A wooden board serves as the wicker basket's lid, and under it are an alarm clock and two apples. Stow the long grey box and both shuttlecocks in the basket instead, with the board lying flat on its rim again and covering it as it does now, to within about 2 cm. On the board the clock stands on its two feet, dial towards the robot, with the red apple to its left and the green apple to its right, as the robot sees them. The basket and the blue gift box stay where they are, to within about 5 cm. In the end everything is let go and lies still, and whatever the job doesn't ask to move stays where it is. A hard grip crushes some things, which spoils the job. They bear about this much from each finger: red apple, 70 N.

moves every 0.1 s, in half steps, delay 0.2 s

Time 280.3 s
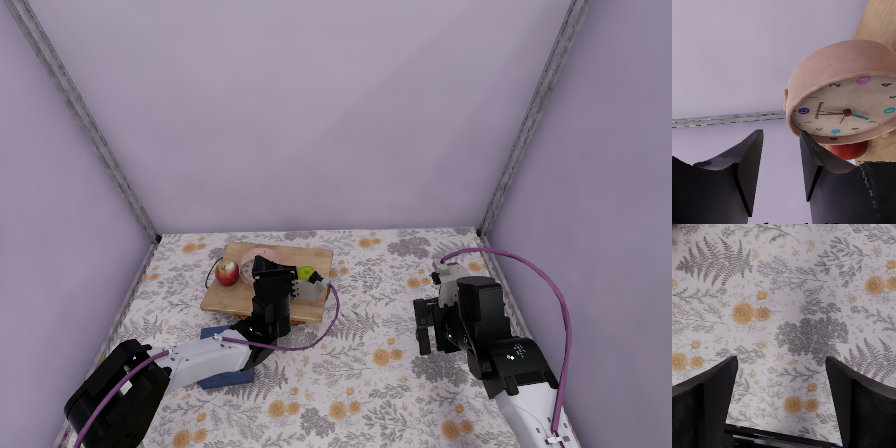C545 R551663336487569571598500519077 L454665382486510599498599489032

L477466416
L473460430
L475460436
L477472446
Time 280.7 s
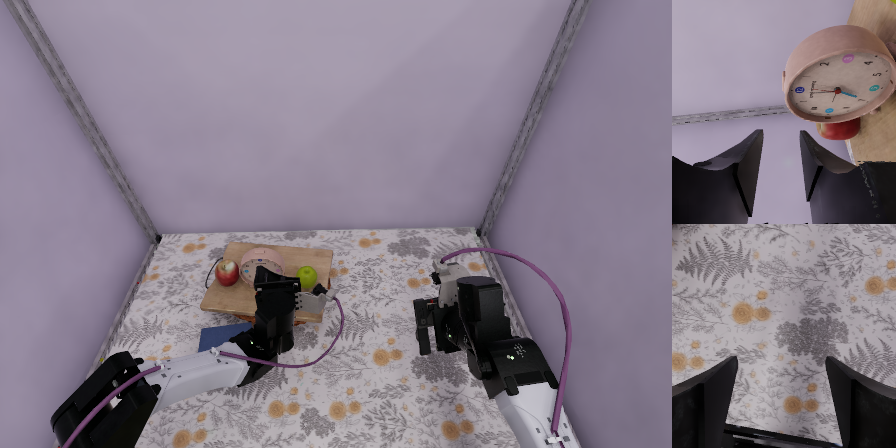C545 R551663336487569571598500519077 L455661371487510599498599489032

L479486447497498506500
L478488453497498506500
L485492466
L484492472
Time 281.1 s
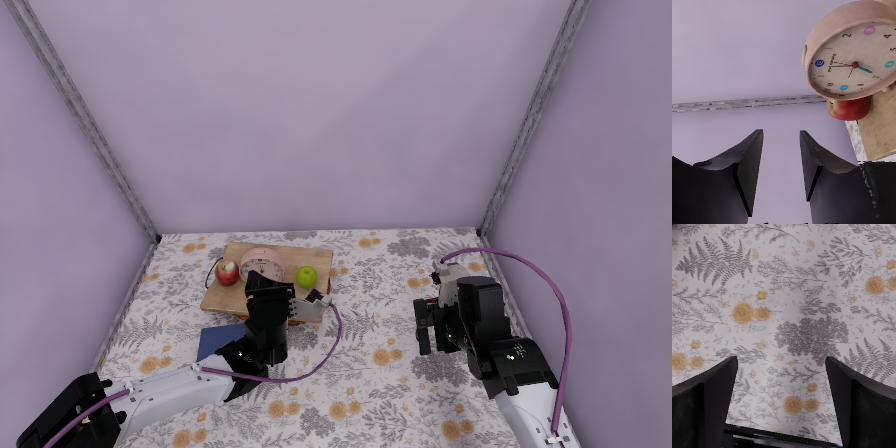C545 R551663336487569571598500519077 L454657364486509599499600491032

L485496476
L483496473
L485494474
L485492474
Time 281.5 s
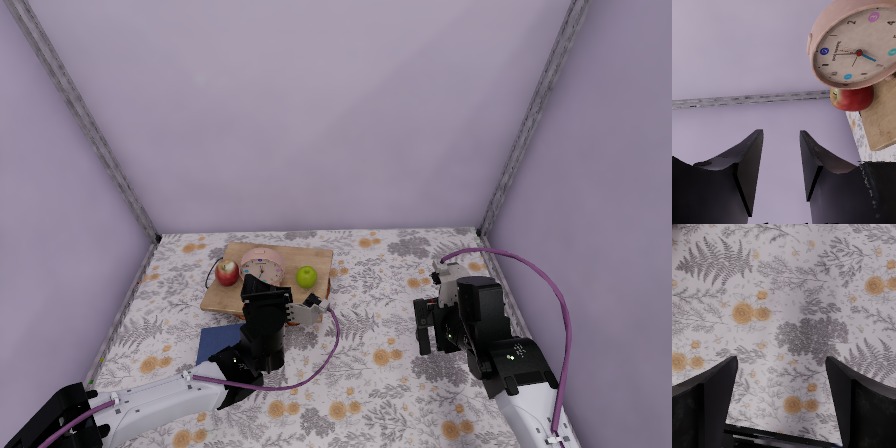C545 R551663336487569571598500519077 L453655361486509599498600491032

L485494476
L487498478
L488502484
L489504488
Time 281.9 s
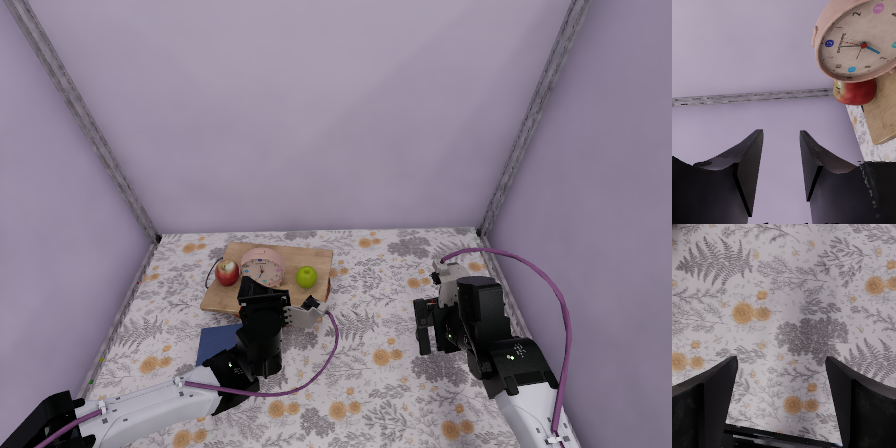C545 R551663336487569571598500519077 L452653358486509599499600491032

L489506490
L491506491
L491504491
L493502493
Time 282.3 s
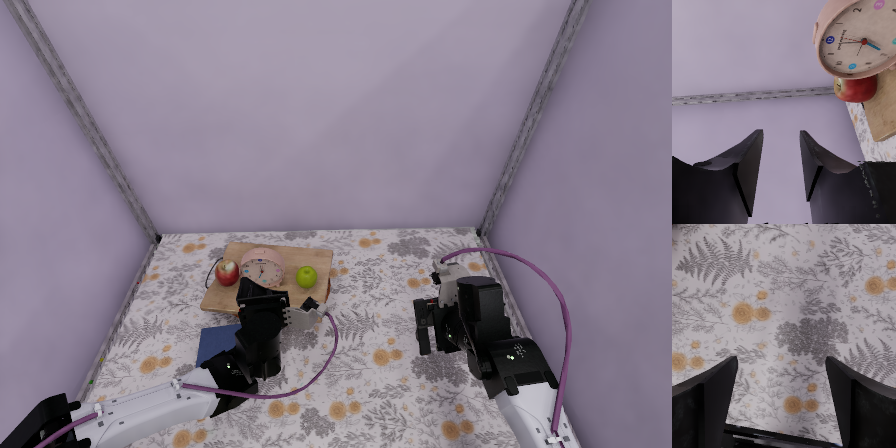C545 R551663336487569571598500519077 L452653358485509599498600491032

L495500495
hold
hold
hold
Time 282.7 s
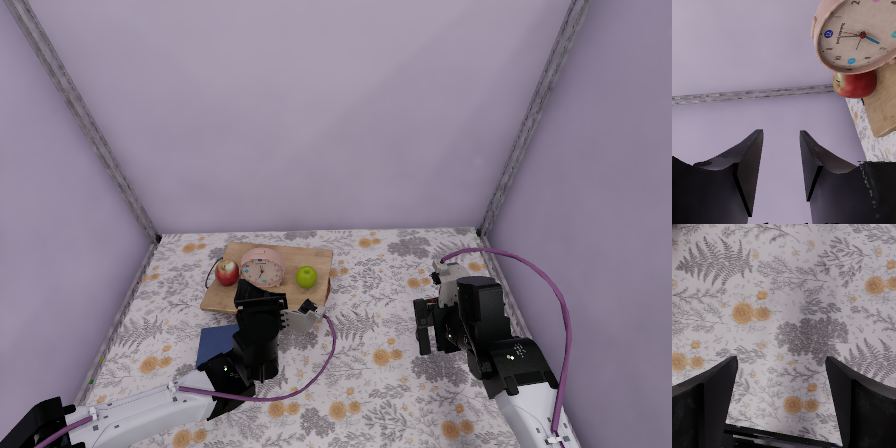C545 R551663336487569571598500519077 L451653357485509598497599490032

hold
hold
hold
hold
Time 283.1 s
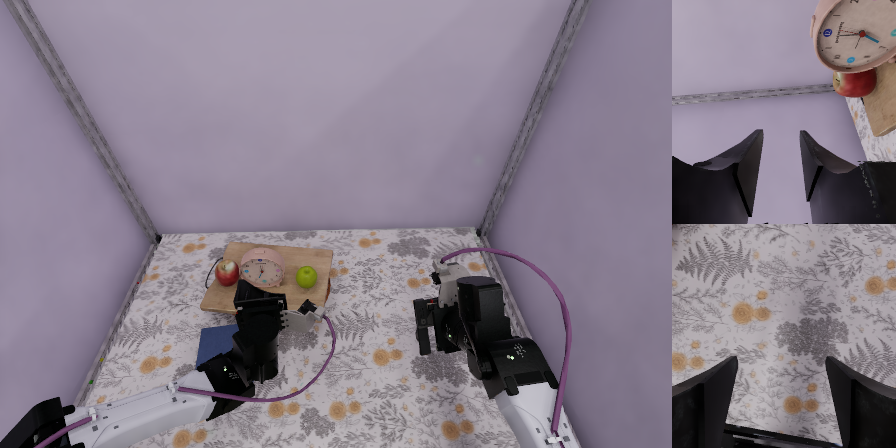C545 R551663336487569571598500519077 L451654357485509598497599490032

hold
hold
hold
hold
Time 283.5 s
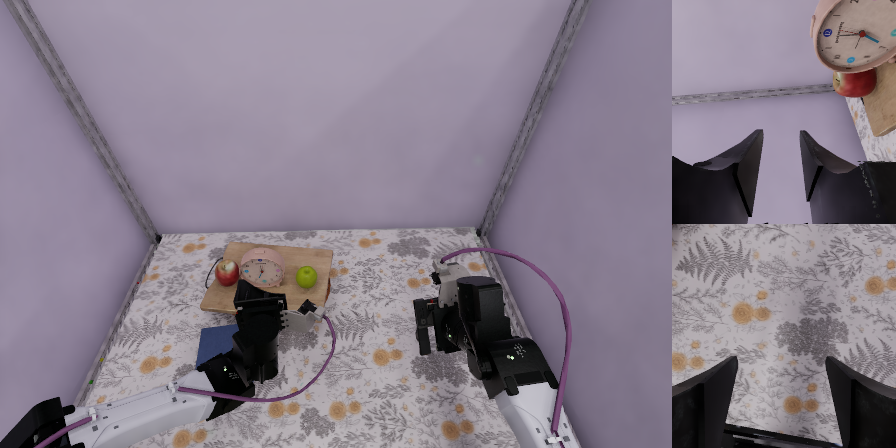C545 R551663336487569571598500519077 L451654357485509598497599490032

hold
hold
hold
hold
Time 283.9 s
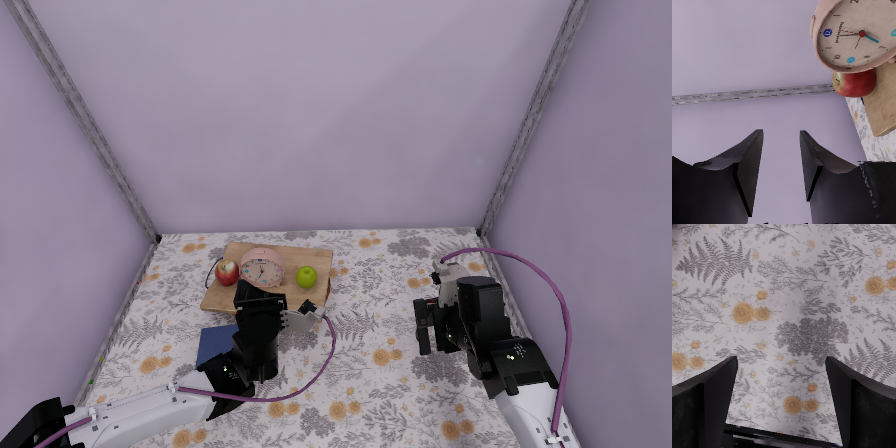C545 R551663336487569571598500519077 L451654357485509598497599490032

done
